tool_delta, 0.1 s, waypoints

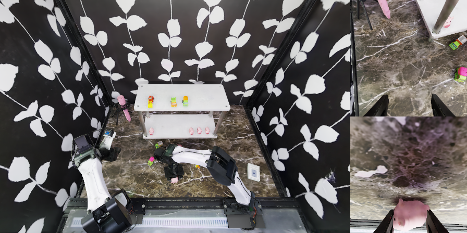R 8 883 243, 6 96 -28, 98 0 19, 42. L -319 727 355, 16 77 62, 97 0 -24, 57. Camera 906, 1 78 63, 100 -1 0

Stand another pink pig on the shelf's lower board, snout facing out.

R501506471495509494498 L500500500500500501501
